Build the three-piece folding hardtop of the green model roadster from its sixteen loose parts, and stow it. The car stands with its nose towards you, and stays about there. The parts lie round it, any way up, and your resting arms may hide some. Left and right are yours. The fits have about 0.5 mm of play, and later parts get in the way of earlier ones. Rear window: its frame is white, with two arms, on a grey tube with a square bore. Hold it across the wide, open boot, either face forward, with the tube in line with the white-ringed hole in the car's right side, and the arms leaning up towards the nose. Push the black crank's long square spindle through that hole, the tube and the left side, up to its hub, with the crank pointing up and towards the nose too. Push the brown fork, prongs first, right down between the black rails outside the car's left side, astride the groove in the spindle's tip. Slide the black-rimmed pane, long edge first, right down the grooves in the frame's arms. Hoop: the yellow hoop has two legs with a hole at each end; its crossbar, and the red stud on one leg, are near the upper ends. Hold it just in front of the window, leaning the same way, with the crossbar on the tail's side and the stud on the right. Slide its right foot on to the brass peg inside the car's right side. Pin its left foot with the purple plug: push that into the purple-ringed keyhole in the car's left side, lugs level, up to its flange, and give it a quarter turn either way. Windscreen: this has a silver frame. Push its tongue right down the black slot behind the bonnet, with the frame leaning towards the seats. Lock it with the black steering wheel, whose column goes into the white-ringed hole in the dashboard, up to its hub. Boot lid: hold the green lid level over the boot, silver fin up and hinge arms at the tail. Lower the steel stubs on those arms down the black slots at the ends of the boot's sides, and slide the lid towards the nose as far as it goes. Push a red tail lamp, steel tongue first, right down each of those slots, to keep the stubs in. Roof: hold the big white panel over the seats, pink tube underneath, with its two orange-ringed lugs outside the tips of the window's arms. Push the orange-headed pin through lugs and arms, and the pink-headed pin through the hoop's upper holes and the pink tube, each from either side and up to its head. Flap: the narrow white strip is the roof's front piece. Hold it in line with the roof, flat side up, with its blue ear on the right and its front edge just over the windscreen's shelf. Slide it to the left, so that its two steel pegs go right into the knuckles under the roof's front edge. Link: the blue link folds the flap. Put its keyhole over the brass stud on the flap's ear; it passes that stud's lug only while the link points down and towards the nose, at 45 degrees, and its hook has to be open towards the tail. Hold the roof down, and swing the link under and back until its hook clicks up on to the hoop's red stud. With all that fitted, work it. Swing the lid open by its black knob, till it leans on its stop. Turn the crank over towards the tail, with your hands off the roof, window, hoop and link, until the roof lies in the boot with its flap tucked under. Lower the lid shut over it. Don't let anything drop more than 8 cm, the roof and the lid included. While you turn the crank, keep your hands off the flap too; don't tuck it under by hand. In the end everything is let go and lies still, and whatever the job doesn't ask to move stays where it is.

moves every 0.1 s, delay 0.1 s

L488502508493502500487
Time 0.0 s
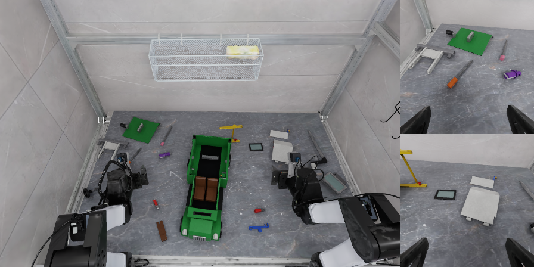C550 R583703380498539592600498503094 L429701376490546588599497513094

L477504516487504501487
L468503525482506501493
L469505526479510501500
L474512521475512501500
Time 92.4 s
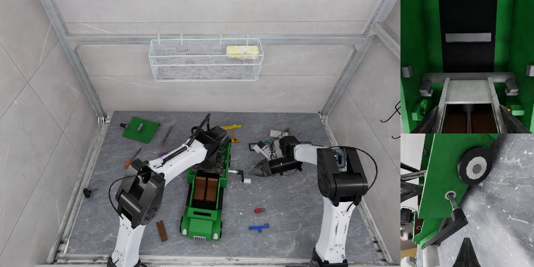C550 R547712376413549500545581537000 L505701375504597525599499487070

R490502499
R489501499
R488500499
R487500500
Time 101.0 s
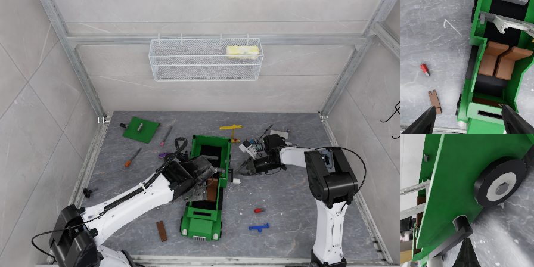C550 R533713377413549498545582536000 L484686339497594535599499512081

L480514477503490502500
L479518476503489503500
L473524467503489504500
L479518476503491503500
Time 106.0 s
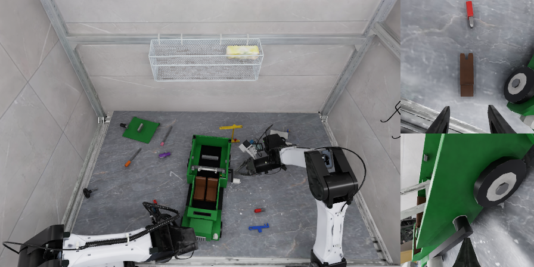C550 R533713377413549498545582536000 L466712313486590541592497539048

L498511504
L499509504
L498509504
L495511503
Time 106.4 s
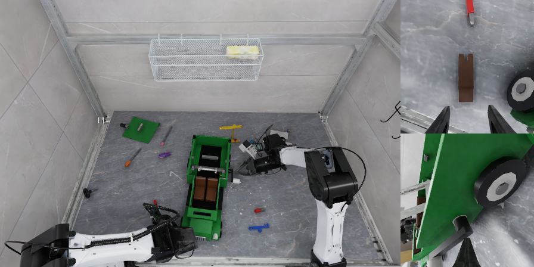C550 R533713377413549498545582536000 L466715314486590542592496539048

L495511503500502503500
L496511503500502503500
L497509503
L497506502
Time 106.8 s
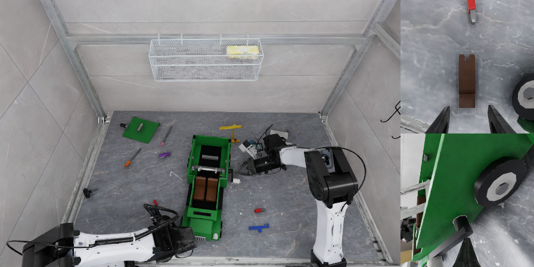C550 R533713377413549498545582536000 L465717315485590542592497538048

L497503502
L496502501
L495502501
L495502501
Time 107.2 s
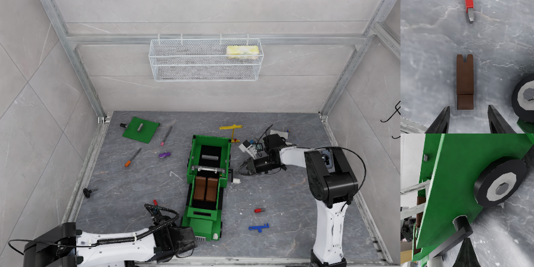C550 R533713377413549498545582536000 L466718315486590542593497538048

L495502501
L495502501
L495502501
L495502501
L496502500
L497502500
L498501500
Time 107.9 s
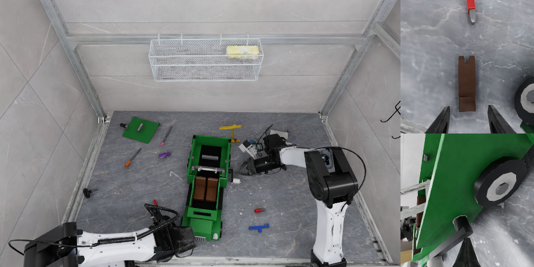C550 R533713377413549498545582536000 L465718315485589542593498537048

hold
hold
L499503501
L499506501501500500500
L499507501
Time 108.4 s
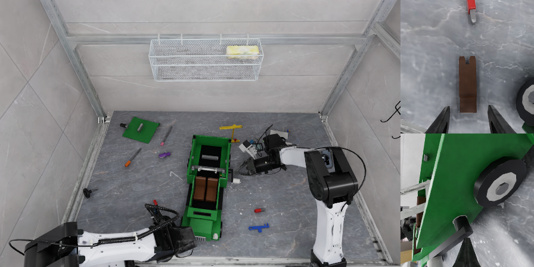C550 R533713377413549498545582536000 L464719315484589542593499537048

L500508502
L502508502
L502507502
L503504502
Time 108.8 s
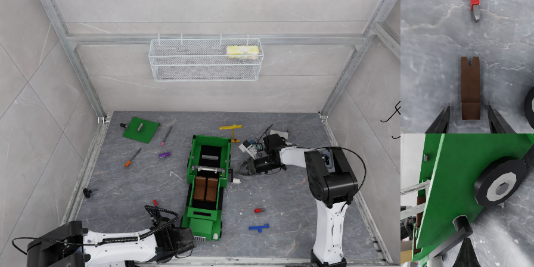C550 R533713377413549498545582536000 L464722315484589542593499537048

L503501502
L502500501
hold
hold
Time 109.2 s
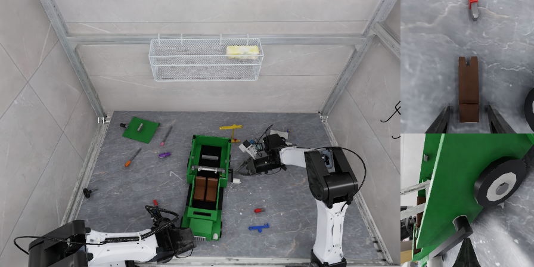C550 R533713377413549498545582536000 L464722316484589543593498537048

hold
L500500500501500500460
L500500500501500500460
L500500500501500500472
L501500500501499500479
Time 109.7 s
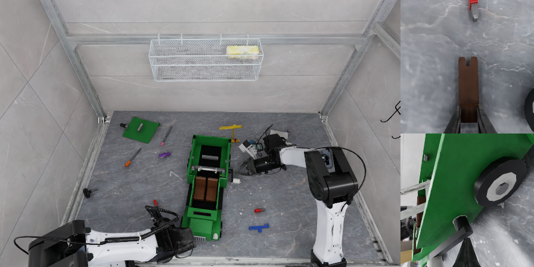C550 R533713377413549498545582536000 L464722316484589543593498537021

L501500500500499500479
L501500500500499500479
hold
hold
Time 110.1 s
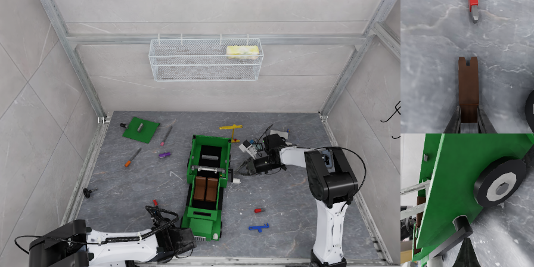C550 R533713377413549498545582536000 L464722316483588544593499538021

hold
L502500499
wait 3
L501500499
hold
hold
L501500498
L502500498
hold
hold
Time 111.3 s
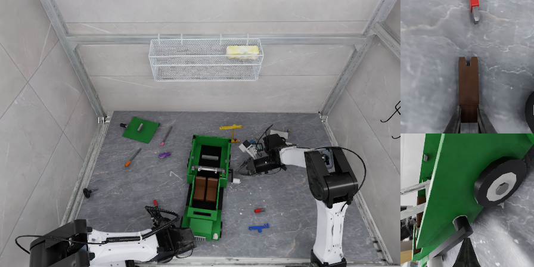C550 R533713377413549498545582536000 L464722316483588544592499538021

hold
hold
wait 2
L501489499
L501477499
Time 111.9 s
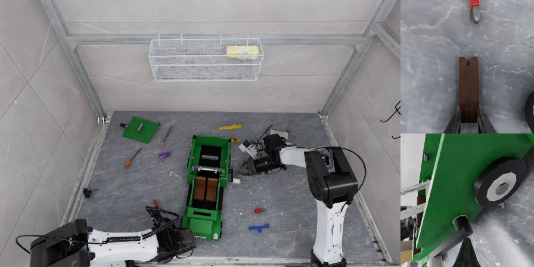C550 R533713377413549498545582536000 L464722316483588543592499538021

L501467500
L499463500
L496471509495497497490
L496479518490493492490
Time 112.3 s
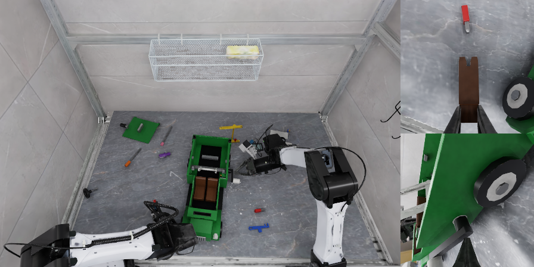C550 R533713377413549498545582536000 L467711317487589543592495539021

L498484527487491488490
L506485529486494485490
L513485529487496482490
L516485530487497480490
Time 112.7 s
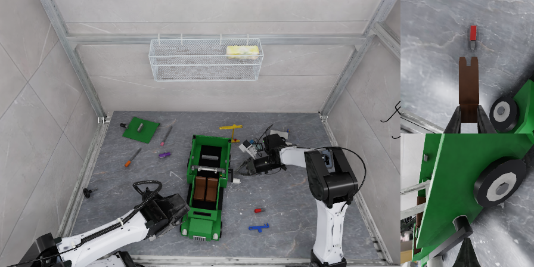C550 R533713377413549498545582536000 L465706326492596528582491556021

L517485530487497479490
L518484531488496478490
L519483531488496478490
L517483530488495478490
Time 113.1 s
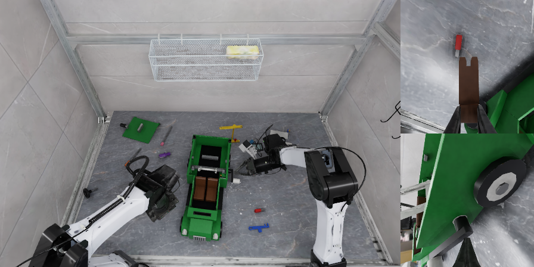C550 R533713377413549498545582536000 L468702337508599515573484566021

L516482529487495478490
L515482529487494478490
L515481528487493478490
L515481527487492478490
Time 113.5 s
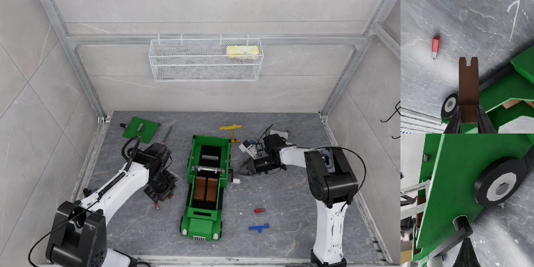C550 R533713377413549498545582536000 L472697348526596504562480576021

L514481526487492478490
L513480527487491478490
L513480527486490478490
L513479527486489477490
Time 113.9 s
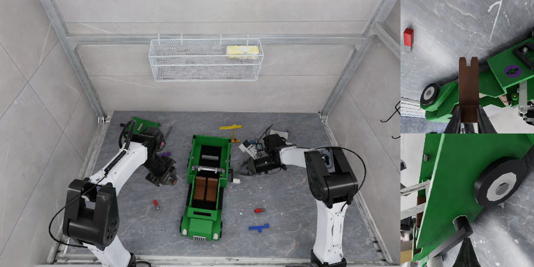C550 R533713377413549498545582536000 L475693359544590495550480584021

L513479527485489477490
L512478526485488477490
L512478527484488477490
L512477526484487477490
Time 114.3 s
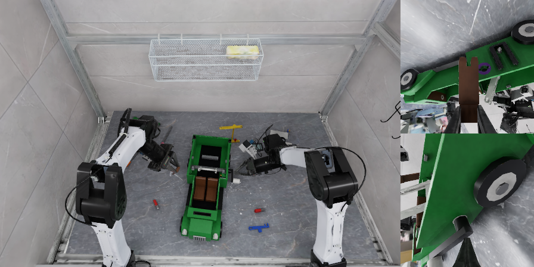C550 R533713377413549498545582536000 L478688369561579490537483591021

L511478525484488478490
L510479521485489480490
L508481518487490482490
L505485510490492486490
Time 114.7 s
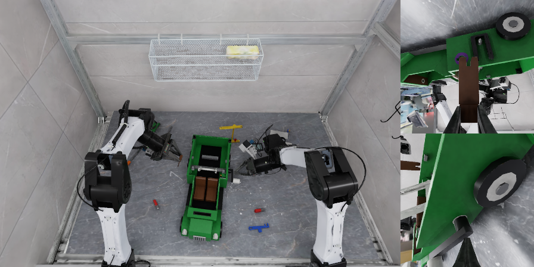C550 R533713377413549498545582536000 L481684378574566488525490596021

L504486508492493488490
L503487508493494489490
L503488511493494490490
L502490511494494490490
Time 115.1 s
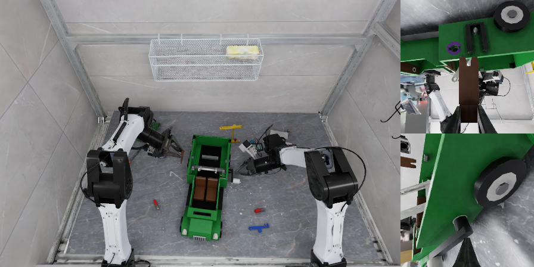C550 R533713377413549498545582536000 L483681380579560488520494598021

L500492508494495492490
L500492508495495492490
L500491509495495491490
L500491510495495491490
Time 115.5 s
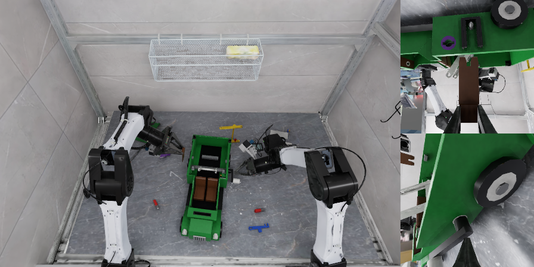C550 R533713377413549498545582536000 L483680382582556488517497598021

L499492508495496492490
L499494505496497494490
L499495502497497495490
L498495502498498495490
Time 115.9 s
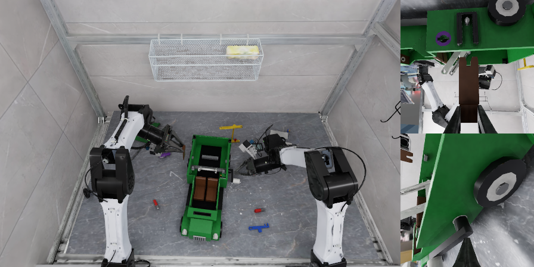C550 R533713377413549498545582536000 L483679383583554488515499599021

L498495502498498495490
L498495502498498496490
L498496503499498496490
L498496503499498496490
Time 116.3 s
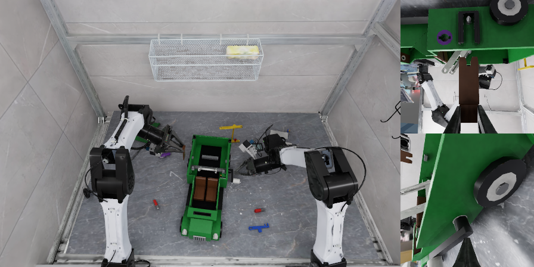C550 R533713377413549498545582536000 L484679383584553488515499599021

L498496503499498496490
L498496503499498496490
L498496503499498496490
L498496503499498496490
L498496503499498496490
L499498502499499497490
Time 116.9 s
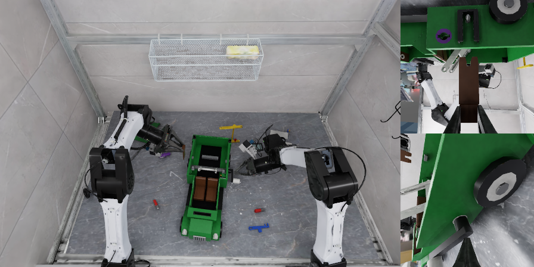C550 R533713377413549498545582536000 L483678384585552488514499599021

hold
hold
hold
hold
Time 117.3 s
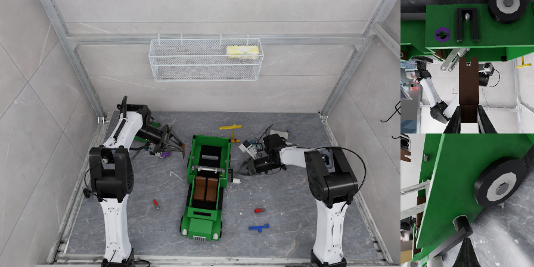C550 R533713377413549498545582536000 L483678384586550489513500599021

hold
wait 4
L504503499
L507505499
L509507498
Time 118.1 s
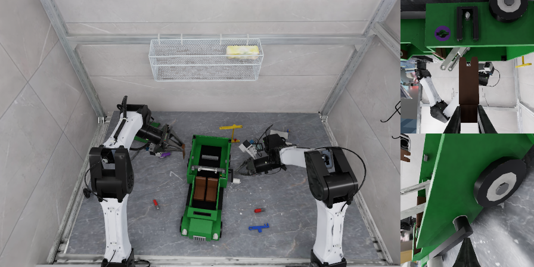C550 R533713377413549498545582536000 L483678384586550489513500599021

L508507498
L510506497
L511504497
L511505497501499501490
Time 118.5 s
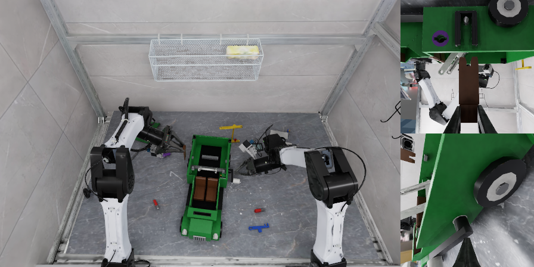C550 R533713377413549498545582536000 L485681384586550488513501599021

L511504497
L508499497
L506493498503500500490
L504490498503500500490
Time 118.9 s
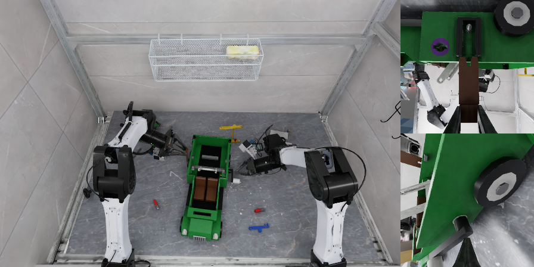C550 R533713377413549498545582536000 L486685384586550488512503599021

L504490497503500500490
L504490497503500500490
L504490497503500500490
L504490497503500500490
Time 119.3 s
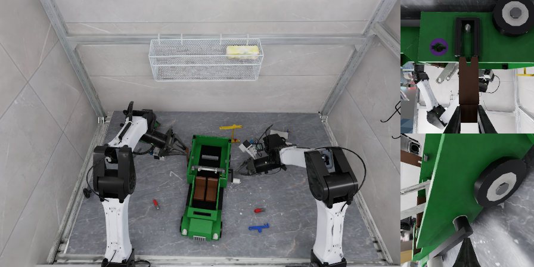C550 R533713377413549498545582536000 L486685384586550488512503599021

L504490497
L503490497
L503492497
L502492497
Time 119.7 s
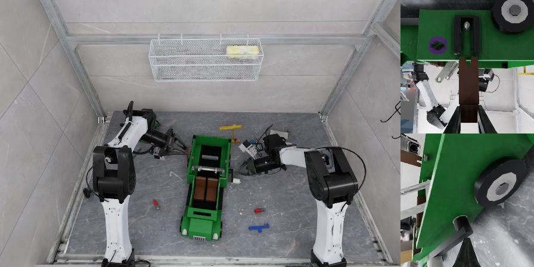C550 R533713377413549498545582536000 L487684384586550489512502599021

L502492497
L502492497
L502492497
L502492497
L502493497
L502496498
hold
L501502500
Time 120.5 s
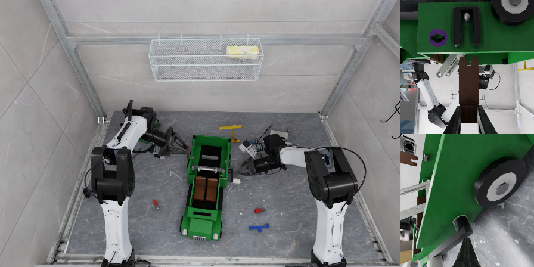C550 R533713377413549498545582536000 L487682384586550490512500599021

L500503500
L500502500
L500502499
L500502500
L500502499
L500502500
L500502500
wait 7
L500502499
L500503499
L500503499
hold
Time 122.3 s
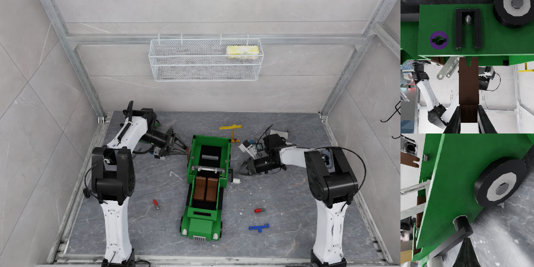C550 R533713377413549498545582536000 L487683383586550489512501599021

hold
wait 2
L500500500
L500502500
L500503500
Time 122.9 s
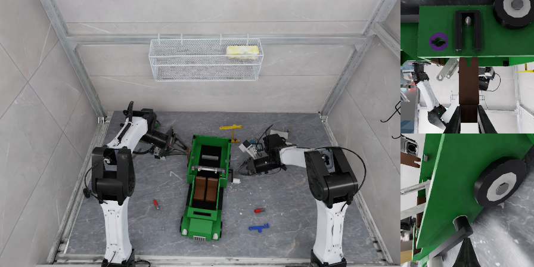C550 R533713377413549498545582536000 L487683383586550489512500599021

L500504500
L500503500
hold
hold
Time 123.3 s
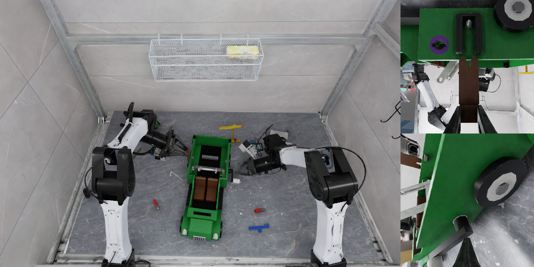C550 R533713377413549498545582536000 L487684383586550489512500599021

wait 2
L500503501
L500506501499499501490
L500507501
L499508501
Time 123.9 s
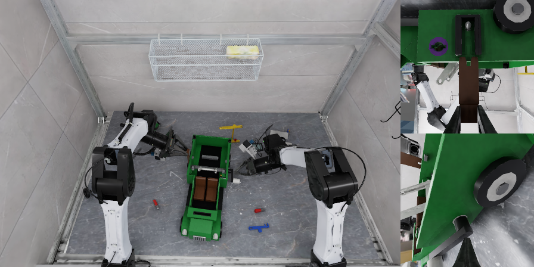C550 R533713377413549498545582536000 L487685383586550490511501599021

L499509501
L499511500499500502490
L499512500
L498513501
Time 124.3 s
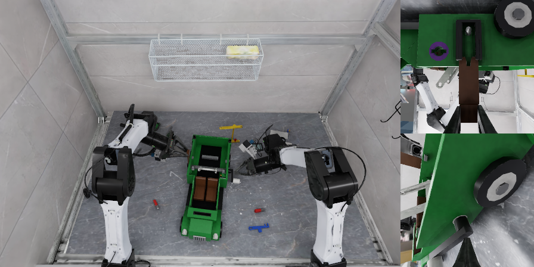C550 R533713377413549498545582536000 L487687383586550490511501599021

L498515500499500503490
L497516500499500504490
L497518500498500504490
L496517500498500504490
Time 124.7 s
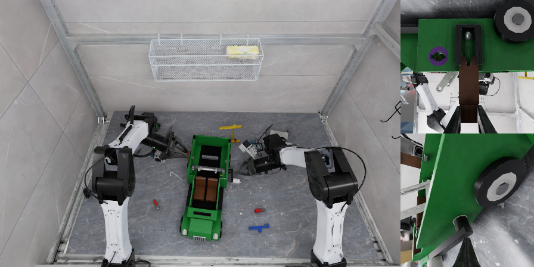C550 R533713377413549498545582536000 L487688383586551490511500599021

L496518500498500504490
L496520500498500504490
L495522500497500505490
L495521500497500505490
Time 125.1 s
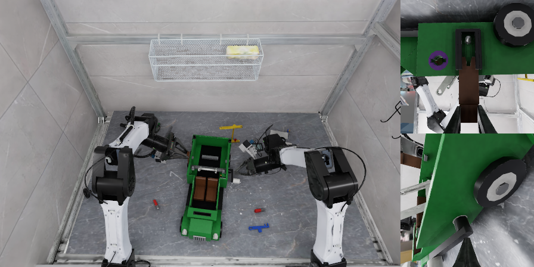C550 R533713377413549498545582536000 L487690383586551491511499599021

L495523500497500504490
L495526500497500504490
L495526500497500504490
L495526500497500504490
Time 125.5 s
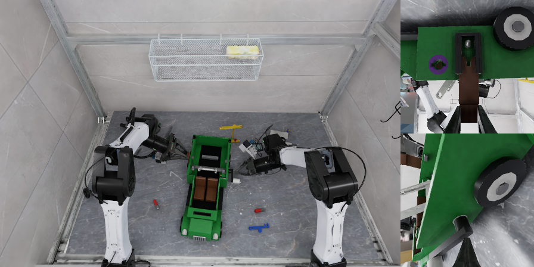C550 R533713377413549498545582536000 L487691383585551491511499599021

L495527500496500504490
L494527501496500504490
L494529501496500504490
L494531501496500504490
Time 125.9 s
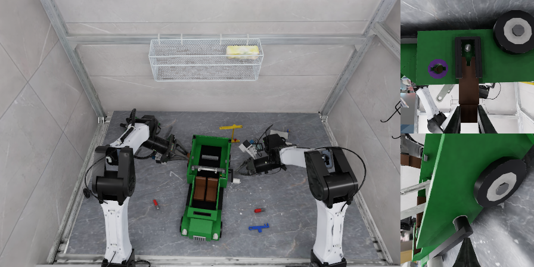C550 R533713377413549498545582536000 L487692383585551491511499599021

L494531500496500504490
L493532500496500505490
L492535499495500506490
L491537499495500508490
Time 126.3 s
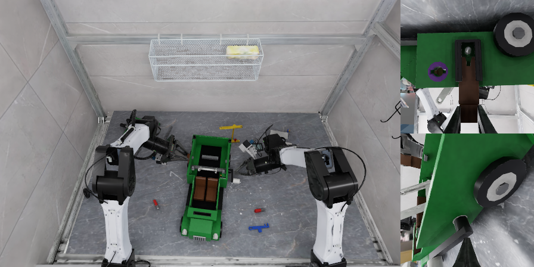C550 R533713377413549498545582536000 L487693383586551491511499599021

L490540498495500509490
L490540498495500509490
L491539498495500509490
L491538498495501509490
